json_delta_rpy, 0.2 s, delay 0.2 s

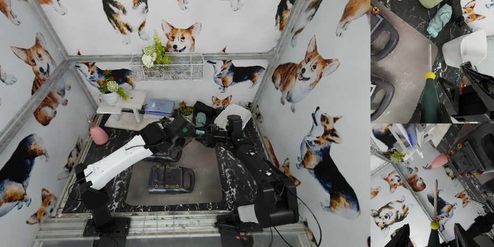R 338 -121 252, 33 91 -24, -55 -2 -83, 52. L 285 -63 287, 57 -32 -76, 36 -74 58, 19. Camera -127 -58 880, 65 -1 -76, -2 -100 -1

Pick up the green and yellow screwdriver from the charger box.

{"right": {"position": {"x": 0.9, "y": -0.7, "z": 0.7}, "rotation": {"roll": 0.0, "pitch": -0.2, "yaw": -0.1}}, "left": {"position": {"x": -0.3, "y": 0.4, "z": 0.0}, "grip": 0.00}}
